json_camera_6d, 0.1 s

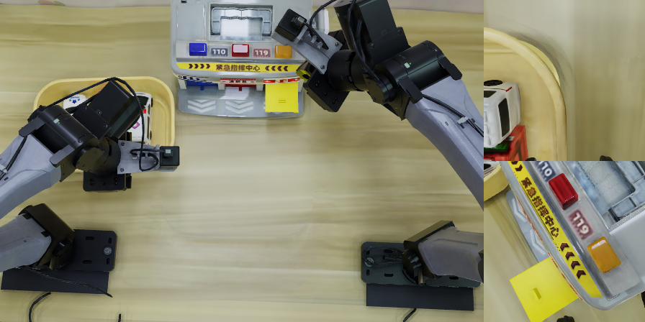R 95 -135 926, -50 -10 86, 53 -82 21, 0. L -197 10 1002, 13 17 98, 2 98 -18, 41. Camera 1053, 0 -24 -97
{"right": {"position": [0.095, -0.135, 0.926], "rotation": [-0.690, -0.558, -0.461, 0.527, -0.824, 0.209], "gripper": 0.000}, "left": {"position": [-0.197, 0.010, 1.002], "rotation": [0.991, -0.041, -0.129, 0.018, 0.984, -0.177], "gripper": 0.041}}

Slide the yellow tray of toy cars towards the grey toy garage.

{"right": {"position": [0.095, -0.135, 0.926], "rotation": [-0.689, -0.558, -0.462, 0.527, -0.824, 0.208], "gripper": 0.000}, "left": {"position": [-0.190, 0.005, 1.013], "rotation": [0.985, -0.055, -0.166, 0.031, 0.990, -0.140], "gripper": 0.041}}
